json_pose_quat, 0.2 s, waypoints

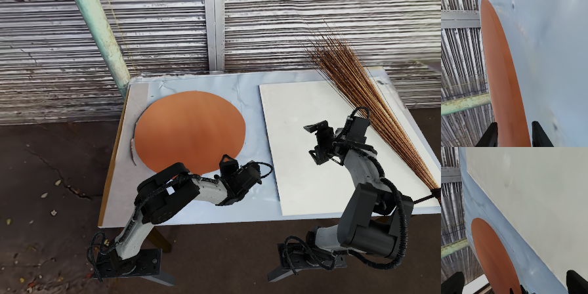R 362 -339 136, 68 33 -65, -59 -27 -76, 94. L 351 -37 29, 92 13 -36, -35 -5 -93, 32. Camera -123 -6 874, 54 -1 -84, -4 -100 -1
{"right": {"position": [0.362, -0.339, 0.136], "rotation": [0.352, -0.767, 0.489, -0.221], "gripper": 0.094}, "left": {"position": [0.351, -0.037, 0.029], "rotation": [0.427, -0.623, 0.540, -0.371], "gripper": 0.032}}

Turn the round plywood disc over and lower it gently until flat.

{"right": {"position": [0.362, -0.338, 0.136], "rotation": [0.353, -0.767, 0.488, -0.220]}, "left": {"position": [0.350, -0.046, 0.039], "rotation": [0.376, -0.635, 0.587, -0.332], "gripper": 0.038}}
